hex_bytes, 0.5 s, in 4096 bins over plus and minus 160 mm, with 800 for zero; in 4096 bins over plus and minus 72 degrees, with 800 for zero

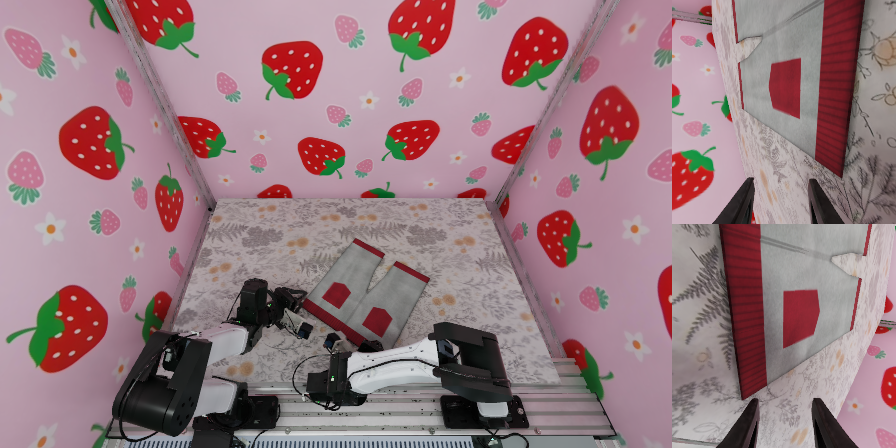R 94 824 259, 33 68 65, 40 -72 56, 36. L -108 828 405, 61 54 58, -32 84 -43, 38. Camera 896, -1 77 64, 100 1 0

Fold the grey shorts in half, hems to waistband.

8538B465D83D7D386C9A17FA74562F7C37F1776985
